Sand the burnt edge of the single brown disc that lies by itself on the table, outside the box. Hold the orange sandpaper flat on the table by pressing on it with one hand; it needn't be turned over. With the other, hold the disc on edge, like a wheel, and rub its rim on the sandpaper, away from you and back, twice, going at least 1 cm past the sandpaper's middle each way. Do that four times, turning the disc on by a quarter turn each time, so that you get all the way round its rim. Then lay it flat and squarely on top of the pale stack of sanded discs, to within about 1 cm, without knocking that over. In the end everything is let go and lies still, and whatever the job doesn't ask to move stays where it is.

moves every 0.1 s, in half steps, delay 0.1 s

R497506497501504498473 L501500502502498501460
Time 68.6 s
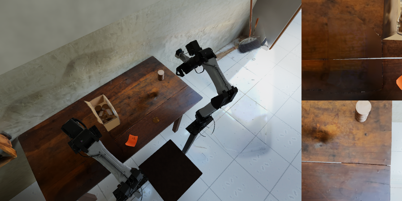C557 R548711444467587537573499568095 L416713330471588536577500563095

R493512494499506498473 L505502505504496501460
R479532479497506495486 L515508506508494502475
R466546465496506493500 L527512508510492501495
R459552455494504492500 L536510506512492501500
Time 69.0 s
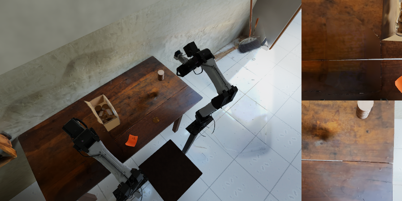C557 R546715442470589534573499568068 L417715331471588537577498564052

R458548457495504495500 L535508508512490503500
R463544462497506495500 L529510508510490503500
R461544460497504495500 L527514508510490501500
R459544459497504497500 L526514505510490501500
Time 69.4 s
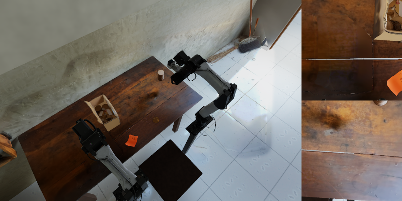C557 R539724433474592528571499570068 L424717333470586541576496564051

R458546459495502496500 L527514506510490501500
R458550457495502496500 L529512506510492503500
R456552456493500494500 L529512506510490503500
R454556458492500492500 L527514506508490502500
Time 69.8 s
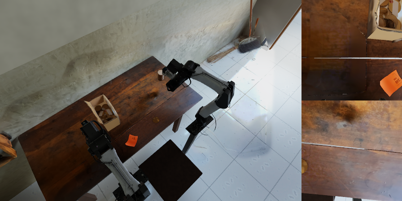C557 R532732424476594523568499573068 L430721334470585544576493565051

R454558458492500492500 L526514505510488501500
R454560456492500492500 L524514505510488501500
R457558455492498492500 L524514503510488501500
R455558454492498492500 L524514505510488503500
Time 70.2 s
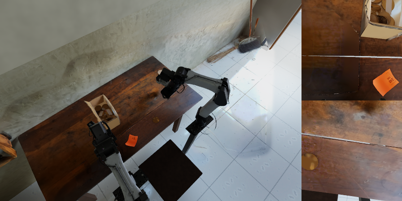C557 R525740416480597517565500576068 L436724335470583547575490566051

R455560454492498492500 L524514505510488503500
R457562453490498491500 L524514505510488503500
R458564451490496491500 L522514504510486503500
R458566449488496490500 L522514504510486503500
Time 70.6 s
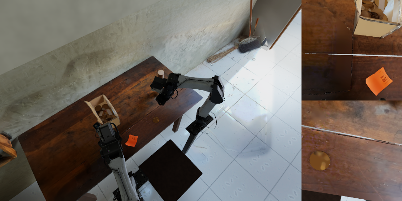C557 R517749409485598512562500578068 L442727337469581550574488566051

R460564449488494490500 L520514504510486503500
R464566452489494488500 L524516505512486501500
R469566456489494488500 L526516505512486501500
R477556464490496491500 L519514505510486501500
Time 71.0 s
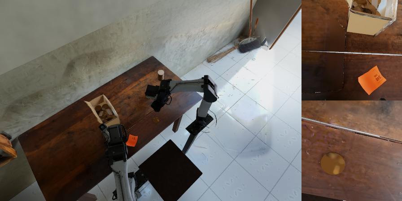C557 R511759401491599507558500581068 L449730338469579553574485565051

R484550468491496493500 L513510504510486503500
R491542474493498494500 L510508503508488502500
R494540476494496492500 L510510503505490504500
R496538478494498490500 L508508502505492504500
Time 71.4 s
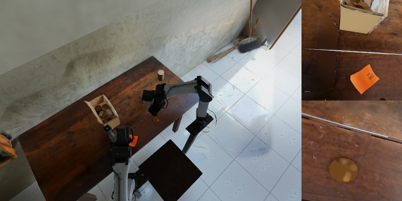C557 R507766397493600504556501583068 L454732339469577556574482565051

R499534481494498490500 L504506499505492504500
R502526484494498492500 L499504498505492504500
R504522487496498493500 L499502498503494503500
R506520487496498493500 L502504499501498504500
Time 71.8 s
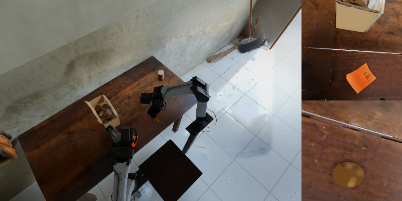C557 R506770396496600502556501583068 L456733339469576557573481565051

R508522486496498491500 L507508498499502504500
R510524486496498491500 L507510498499502504500
R510520488496498491500 L501508496
R510514488498498493500 L497504497
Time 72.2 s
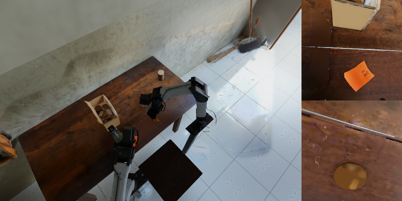C557 R506772395497600501555500584068 L458734339471577557575481563051

R511512491498498493500 L492500498
R511510491498500493500 L490500497
R510510493498500493500 L491500495
R512510493498500493500 L491500495
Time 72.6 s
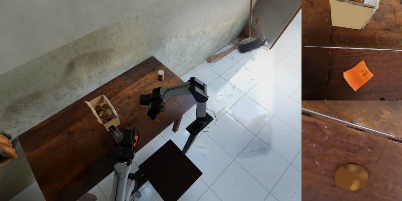C557 R506772395498600501555500584068 L458734340471576558575481563051

R510508493498500493500 L493500496
R510506494 L494502498
R507504496
R509502498
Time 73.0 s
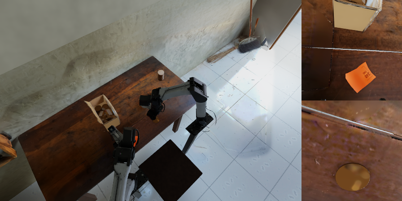C557 R506773394499600501555500584068 L457734339469576557575482564051

R506502500
R506502500
hold
hold
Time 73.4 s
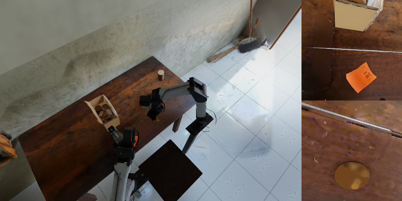C557 R507773394500600500555500584068 L457734339468576557574483564051

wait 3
R496502501501500502500
R492506500501500504500
R490518499500500506500
R488528499502500509500
R488538497502498509500
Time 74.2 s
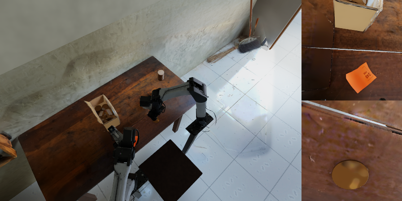C557 R508775393501600500555499584068 L457734339468576557574482564051

R488542497502498509500
R484530499502498509500
R484526499500500508500
R484522499500500508500
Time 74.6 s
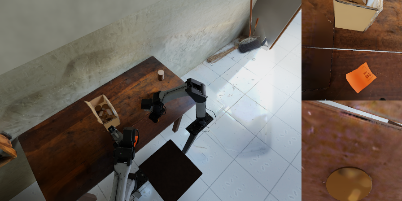C557 R509781393501600500554499584068 L457734339468576557574482564051

R490522499
R492522500501500504500
R490518499
R487512501
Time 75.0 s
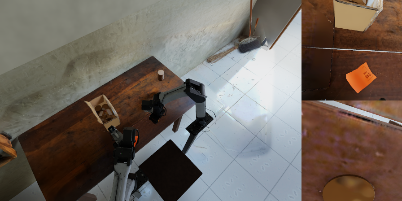C557 R510785392501600500554499584068 L457734339468576557574482564051

R489512501
R489514501501500504500
R492514500
R494514500501500502500
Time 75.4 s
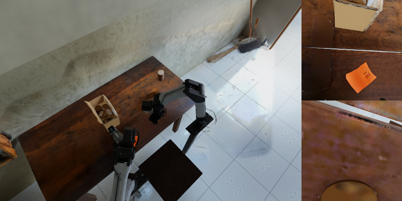C557 R510786392501600500554500584068 L457734339468576557574482564051

R494514500
R494514500
R494514500
R494514500
R494514500
R494514500
R494514500
R494514500
R494514500
R494514500
R494514500
R494514500
R494514500
R494514500499500502474 L501498502502498499500
R494514500501500502474 L502498507506496500500
R496514505502500501486 L505500512513494499500
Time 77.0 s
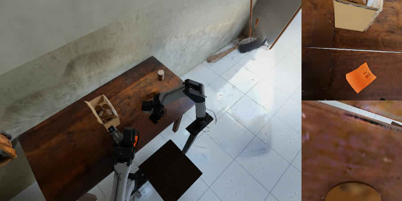C557 R509786392500600499554501584052 L457734339469576557574482564051

R499514504502500499494 L508504517516492501500
R507506504502500494494 L509508519520490502500
R513500504502500492494 L511508522523488500500
R514478502500500492504 L512508522523488500500
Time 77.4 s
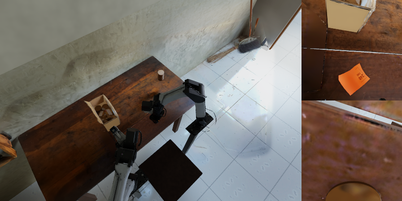C557 R509786392500600499554501584048 L461736341470573562574477563051

R513458499500502492500 L512508522525488501500
R498440491494506498500 L512508524525488501500
R471428484488510511500 L512508522525486501500
R453428474477518523500 L512504524525486501500
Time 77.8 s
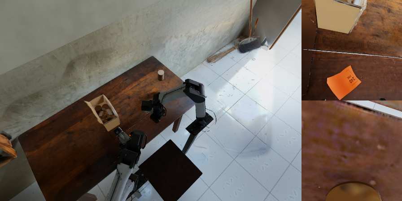C557 R511784391504600498555499583048 L465740344470567568573471562051

R445430468468524531500 L512504524525488501500
R441436465465528534500 L510508524525486501500
R435438467463530535500 L512510522525488501500
R428438469464532538500 L514508523525488501500
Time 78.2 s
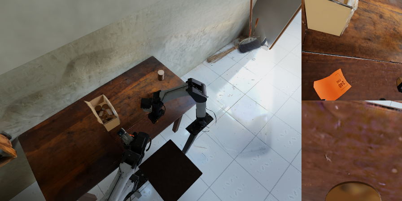C557 R506778386496599485563514576048 L469743347469561573572464560051

R428438469462532537500 L514508523525488501500
R428436469464532540500 L514506523525488501500
R430438470462532539500 L514508523525488501500
R432438470462532539500 L514506523525488501500
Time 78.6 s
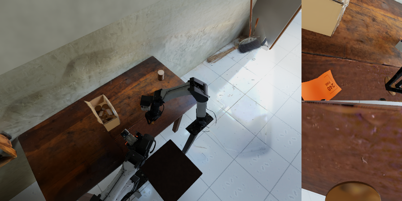C557 R498774381481594471571533562048 L473746350468554578571458557051

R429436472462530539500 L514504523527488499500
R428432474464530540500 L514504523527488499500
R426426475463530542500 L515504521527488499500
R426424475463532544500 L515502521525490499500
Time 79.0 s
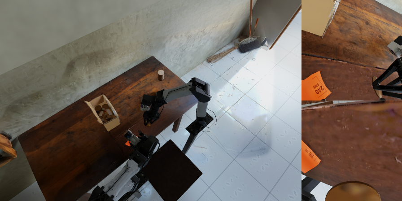C557 R492772376466585461575550543048 L477750353467547582569453554051

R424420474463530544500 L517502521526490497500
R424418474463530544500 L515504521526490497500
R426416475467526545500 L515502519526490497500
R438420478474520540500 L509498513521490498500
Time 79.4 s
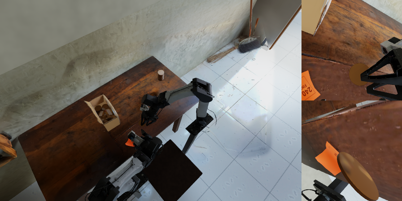C557 R486769373450574455575563520043 L481753356466540585568448551051

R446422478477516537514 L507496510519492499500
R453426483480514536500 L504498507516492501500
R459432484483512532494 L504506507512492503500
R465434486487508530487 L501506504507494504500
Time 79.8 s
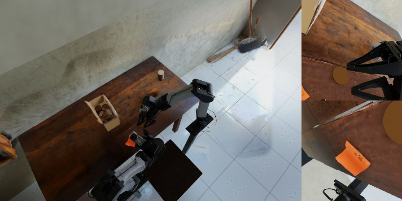C557 R481766370440565453571570506053 L483754358465534587567444548051

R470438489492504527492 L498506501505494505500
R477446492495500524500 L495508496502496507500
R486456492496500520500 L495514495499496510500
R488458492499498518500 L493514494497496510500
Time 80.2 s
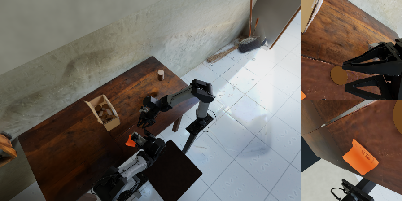C557 R480766369437561452570572500042 L484756359465532588567443548051

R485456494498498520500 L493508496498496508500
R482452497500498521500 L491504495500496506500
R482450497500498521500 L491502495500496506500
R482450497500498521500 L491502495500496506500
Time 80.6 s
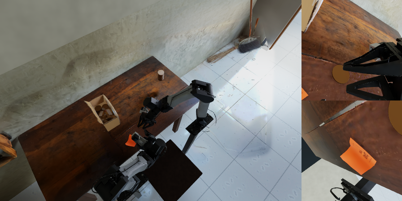C557 R481766368437561452570571500042 L484757359465533588568444548051

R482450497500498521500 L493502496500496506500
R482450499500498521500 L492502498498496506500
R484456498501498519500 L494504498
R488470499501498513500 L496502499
